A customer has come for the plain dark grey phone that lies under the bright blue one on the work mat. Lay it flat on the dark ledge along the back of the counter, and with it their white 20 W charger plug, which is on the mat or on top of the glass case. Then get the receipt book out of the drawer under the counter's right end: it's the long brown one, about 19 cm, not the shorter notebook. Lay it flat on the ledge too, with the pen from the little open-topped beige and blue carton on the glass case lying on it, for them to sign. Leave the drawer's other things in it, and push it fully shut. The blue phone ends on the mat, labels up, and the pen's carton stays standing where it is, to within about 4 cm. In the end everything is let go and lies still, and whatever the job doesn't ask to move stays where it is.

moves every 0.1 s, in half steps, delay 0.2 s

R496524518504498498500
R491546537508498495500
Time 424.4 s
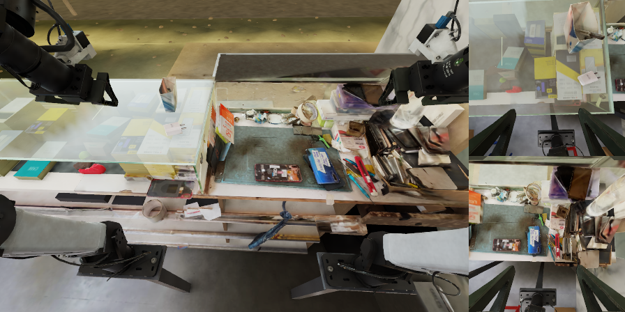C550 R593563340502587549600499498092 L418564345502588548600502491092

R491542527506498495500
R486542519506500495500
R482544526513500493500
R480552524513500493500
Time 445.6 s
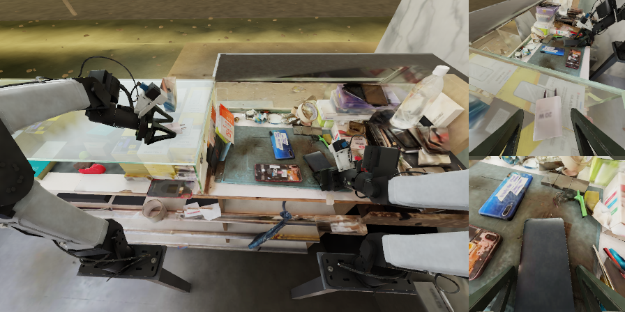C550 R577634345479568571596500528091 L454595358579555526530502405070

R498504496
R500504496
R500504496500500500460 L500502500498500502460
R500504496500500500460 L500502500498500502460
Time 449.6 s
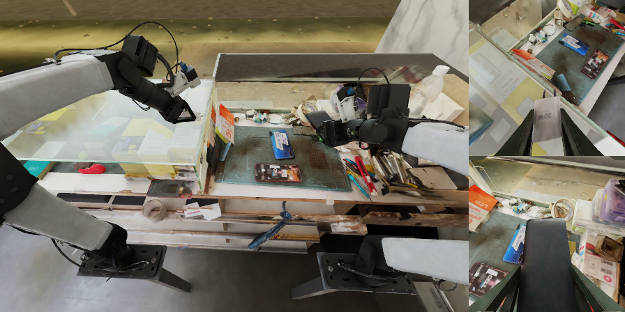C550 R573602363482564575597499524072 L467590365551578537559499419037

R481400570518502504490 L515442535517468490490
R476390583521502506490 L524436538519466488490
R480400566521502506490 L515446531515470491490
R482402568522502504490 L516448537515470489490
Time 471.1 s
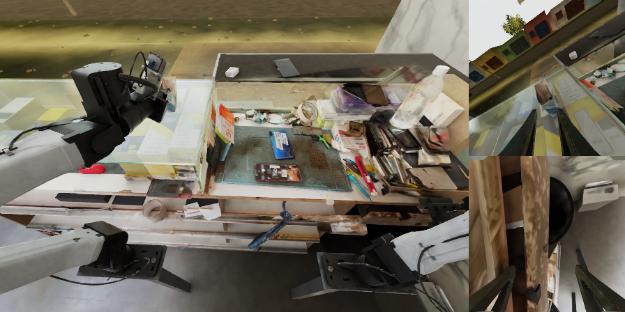C550 R647647301527591531498533405089 L449567368512520597585549479032

R488532477494504505500
R488520463494504505500
R490512439
R492510416
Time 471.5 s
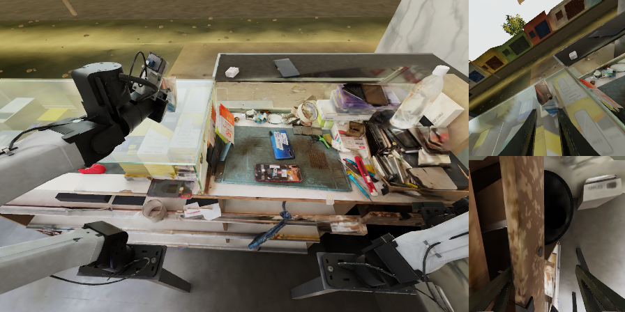C550 R646653301525592530496532405090 L449567368512520597585549479032

R493508424492502499500
R492506418488500499500
R492504412490498499500
R492504418490498499500
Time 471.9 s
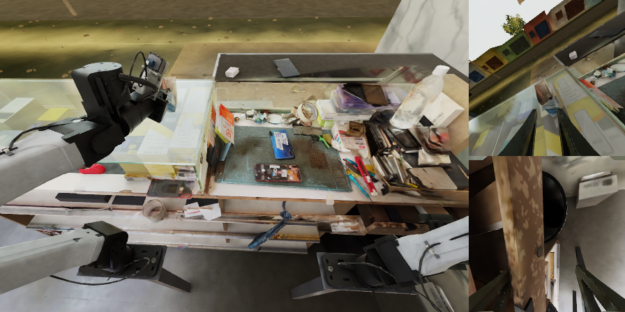C550 R646653292525591533494535407090 L449567368512520597585549479032

R492504416490498497500
R492502414490496497500
R490502421490496499500
R494502420490494499500
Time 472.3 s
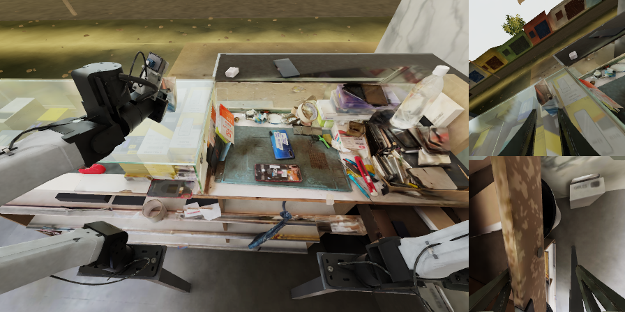C550 R645653280525591532493535407090 L449567368512520597585549479032

R496500416492492499500
R501502424492492499500
R502472442483492494500
R502442462477494490500
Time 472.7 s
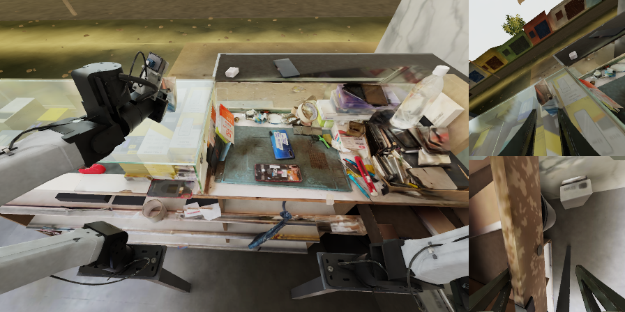C550 R644653269526591531491534407090 L449567368512520597585549479032

R511406473466498483500
R522384480460500478500
R525398510461504476500
R531416531465510471500
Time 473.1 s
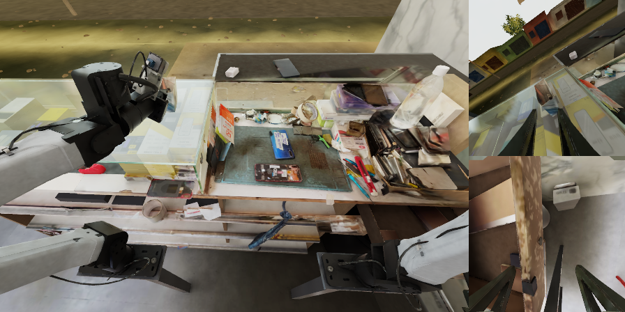C550 R641644262528593523495525403090 L449567368512520597585549479032

R523450550473514474500
R513478557482520480500
R508498558486522483500
R509502555488524481500
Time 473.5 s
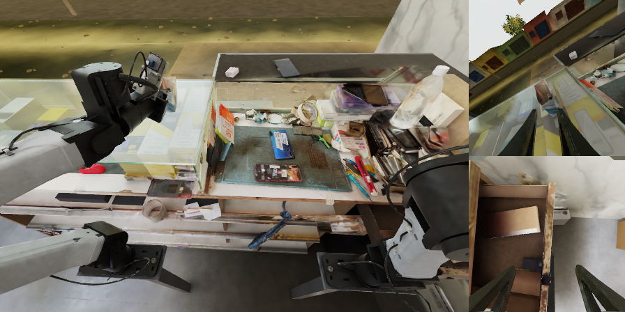C550 R647630271544589510504509400090 L449567368512520597585549479032

R511506547488526479500
R509514535490526481500
R508520521491526487500
R502520504491522493500
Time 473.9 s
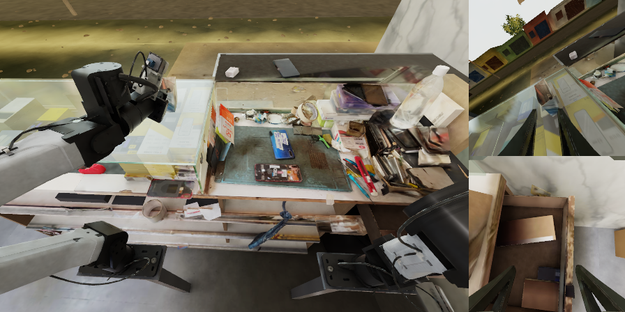C550 R650630284555584505503504400090 L449567368512520597585549479032

R502522496493520493500
R500524496493516493500
R496528496494512497500
R495526494494512497500
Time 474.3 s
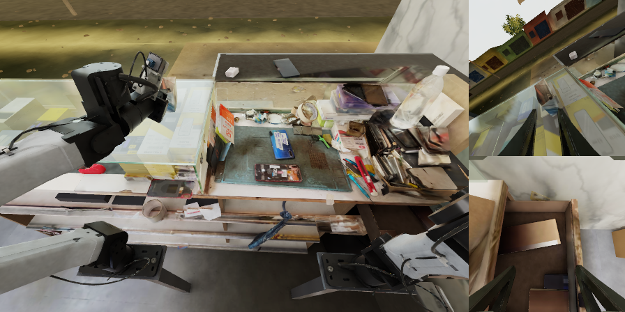C550 R651632288560580500497502400090 L449567368512520597585549479032

R497522494496510496500
R496522496496510496500
R496520496496508496500
R496520496496508498500
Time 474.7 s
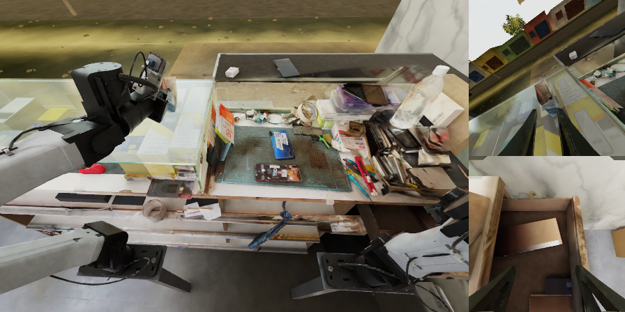C550 R651636289561579498495501400090 L449567368512520597585549479032

R495514494496508498500
R495508492496508498500
R497504492496506498500
R497504492498506498500
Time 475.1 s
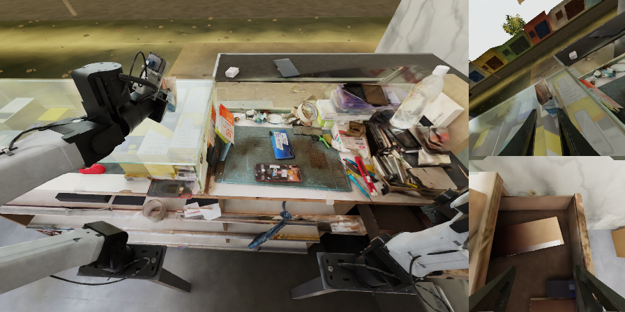C550 R651638289562579497494500400090 L449567368512520597585549479032

R497504492498506498500
R497504492498506500500
R497504492496506500500
R497504494498506500500
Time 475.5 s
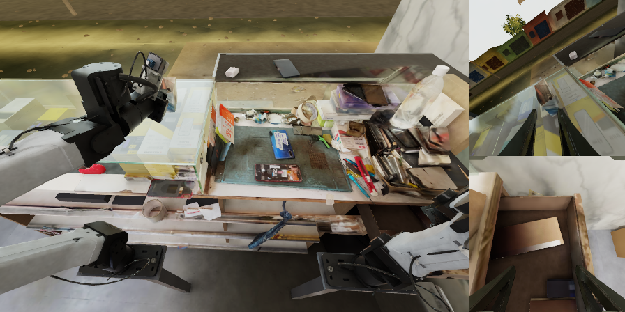C550 R651638289562578497494501400090 L449567368512520597585549479032

R497504494498506500500
R497504494498506500500
R497504492498506500500
R497504492496506500500
R497502494496504498500
R497502494
R497502494
R497502494
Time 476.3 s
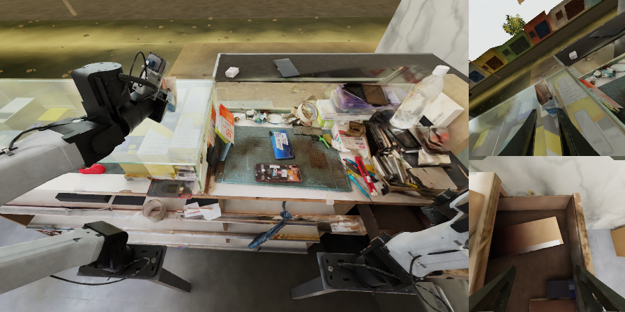C550 R651638289562578496493500400090 L449567368512520597585549479032

R498504496
R498502496
R501506494491492509500
R507508493483480516500
R514506499480468522500
R527494507482462520500
R529492509486456519500
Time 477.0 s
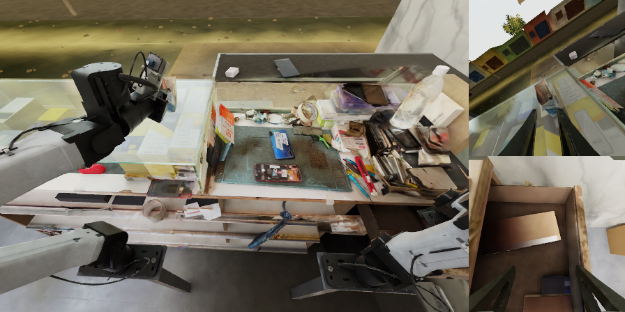C550 R650641287556583494498494400090 L449567368512520597585549479032

R527494507488452521500
R525494508490450521500
R523494510492448521500
R523494512496446518500
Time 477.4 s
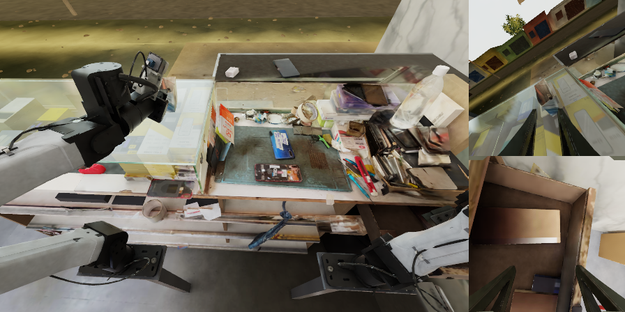C550 R652642287545589496517487402090 L449567368512520597585549479032

R523494510498444518500
R523492512502444516500
R523492514506442516500
R524492516509442513500
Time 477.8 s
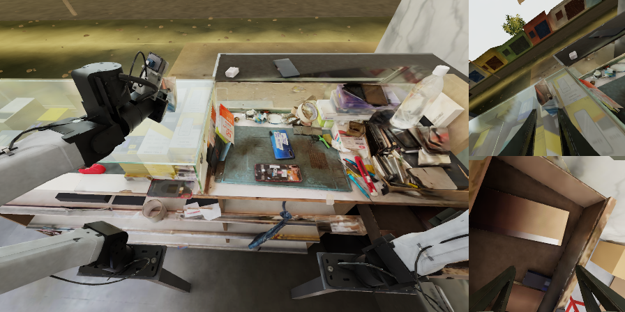C550 R654642286532595502541488409090 L449567368512520597585549479032

R522492516511442511500
R522492518515442509500
R522490518517442506500
R522490520520442504500
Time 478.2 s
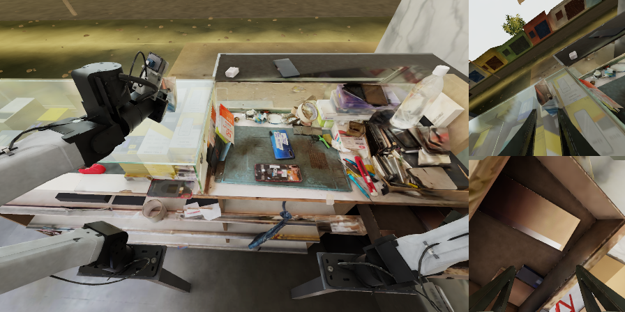C550 R655643286521597511563496422090 L449567368512520597585549479032

R522490520522442504500
R522492522526444500500
R524492524528444497500
R522492524532446495500
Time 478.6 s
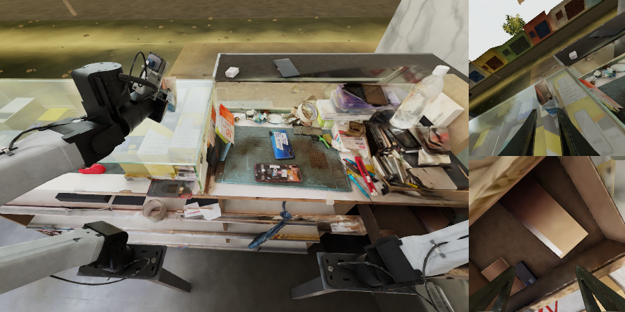C550 R657642287510597523580506441090 L449567368512520597585549479032

R525492526533446493500
R525492526535448491500
R525492528537450486500
R525494528539452484500
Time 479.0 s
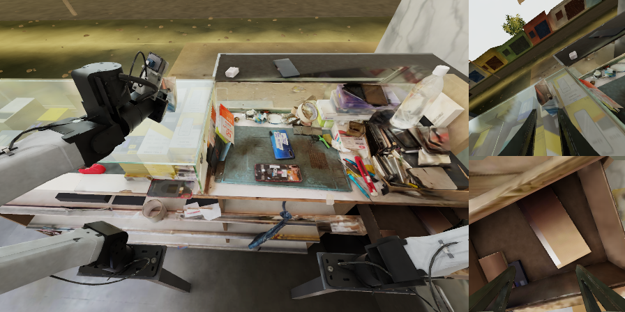C550 R659643289501593537592513463090 L449567368512520597585549479032

R525496530540454482500
R525496530540458482500
R523496526538464482500
R522494524535470483500
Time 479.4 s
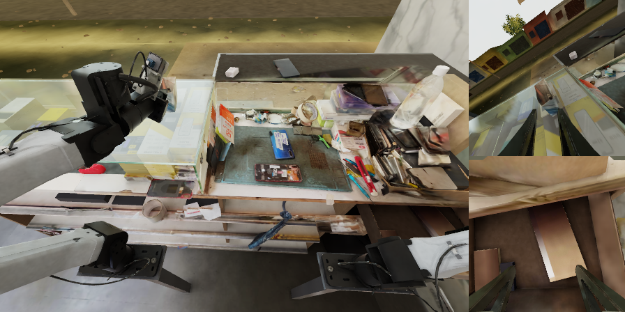C550 R661644292495586551598514487090 L449567368512520597585549479032

R522494522532474481500
R522494520532476481500
R520494518532476481500
R515492515525484486500
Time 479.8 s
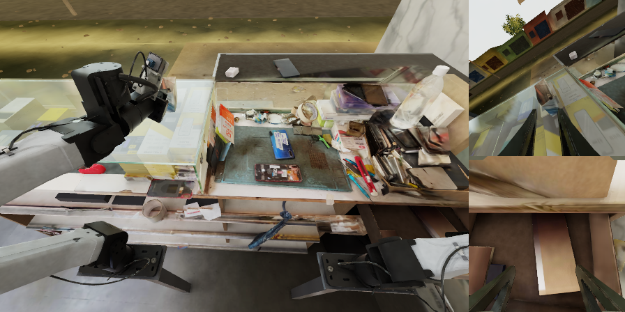C550 R664645294492578562600508503090 L449567368512520597585549479032

R513490511519490490500
R511488509513494493500
R511492505510498497500
R507494505508500499500
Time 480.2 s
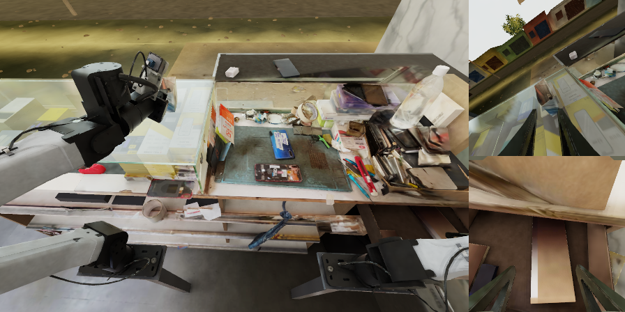C550 R665645296491573568599501512090 L449567368512520597585549479032

R506496503508500499500
R506496503506500499500
R506496503506500499500
R506496503506502499500
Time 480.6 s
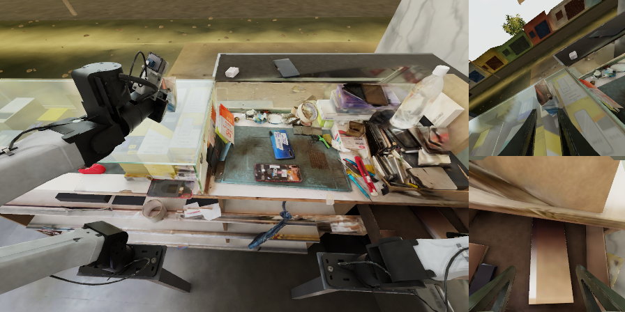C550 R665644296491572569599500513090 L449567368512520597585549479032

R506496503506502499500
R506496503506502501500
R506496503506502501500
R506496503506502499500
R506496503506502499500
R506514516506500501500
R504532524506500501500
R500532524506502501500
R493532527507502505500
R489532529507502509500
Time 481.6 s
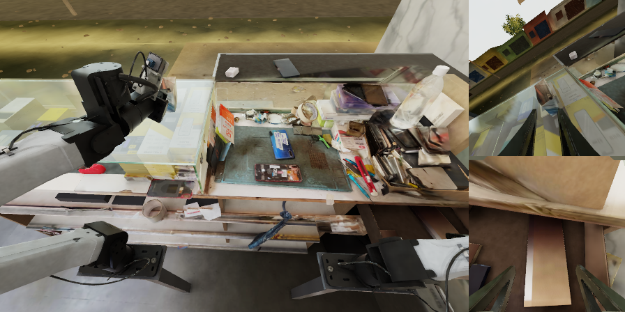C550 R667647296493573568599498513090 L449567368512520597585549479032

R487530527507502509500
R484528524507502511500
R486524521507502509500
R490524519507502507500
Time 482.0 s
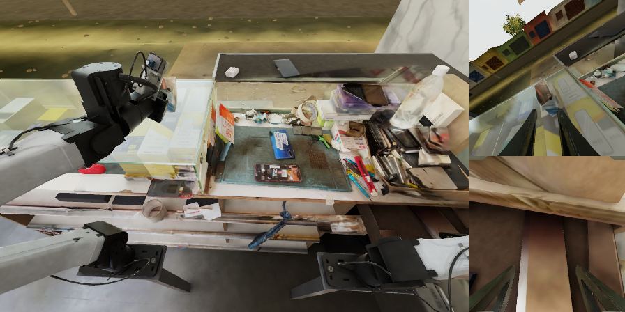C550 R667652298494573568599497513090 L449567368512520597585549479032

R488516517507500507500
R488516517507500509500
R490518519507500507500
R492520519507500507500
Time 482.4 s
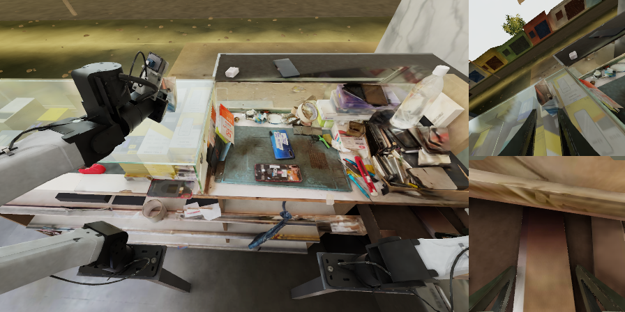C550 R667655299493572569599497512090 L449567368512520597585549479032

R492518519507502505500
R494512517507502505500
R489506515507502507500
R489504515507500507500
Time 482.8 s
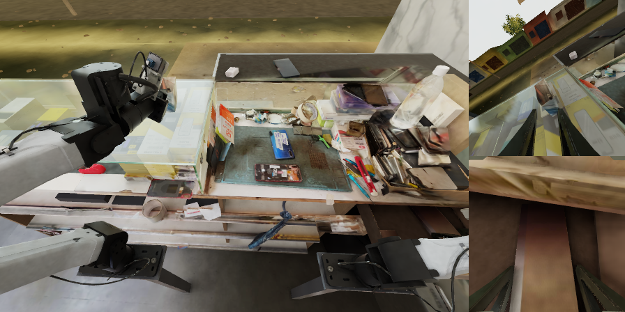C550 R667657300493572569599497512090 L449567368512520597585549479032

R489504515507500507500
R489504515507500507500
R491504515507500505500
R493502515507500505500
R491502515507500505500
R493502515507500505500
R491502515507500505500
R493502515507500505500
R493502515507500505500
R493502515507500505500
R491502515507500505500
R493502515507500505460
R493502513505502506460
R495502509504502504460
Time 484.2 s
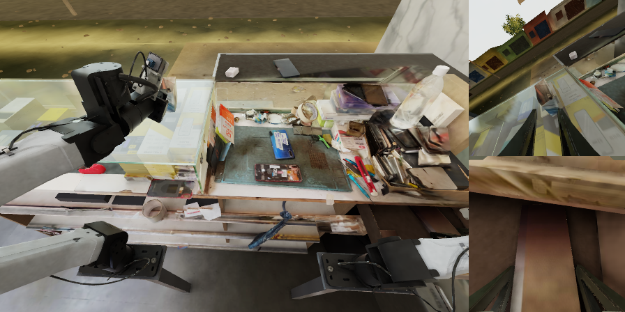C550 R667658300493572569599498512086 L449567368512520597585549479032

R495502509504502504460
R493502509505500506460
R493502509505500506490
R495502509
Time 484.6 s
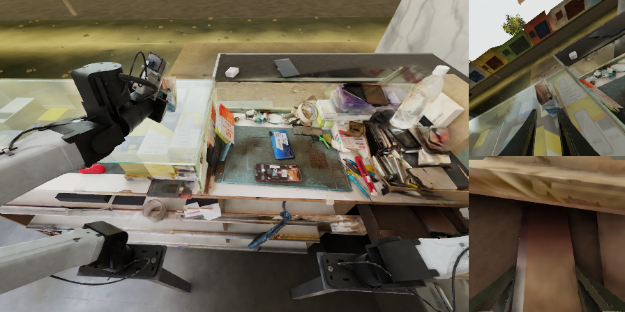C550 R667658301493572569599498512083 L449567368512520597585549479032

R495502509
R495502509
R495502509
R497502508
R497502506
R496502504
R494502505
R496502504
